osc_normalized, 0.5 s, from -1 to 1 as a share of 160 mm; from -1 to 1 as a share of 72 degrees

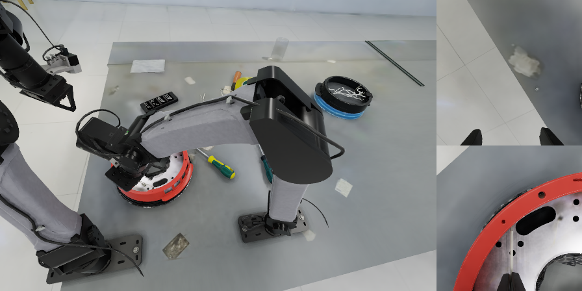R 185 155 65, 26 33 -91, 76 -64 -1, 3. L 380 319 160, 13 -8 -99, -50 -86 0, 52. Camera -80 1 555, 55 -18 -81, -19 -98 9

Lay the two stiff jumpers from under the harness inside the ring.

[0.000, -0.001, -0.004, -0.003, 0.001, 0.000, 0.99, 0.000, 0.000, 0.000, 0.000, 0.000, 0.000, -0.12]
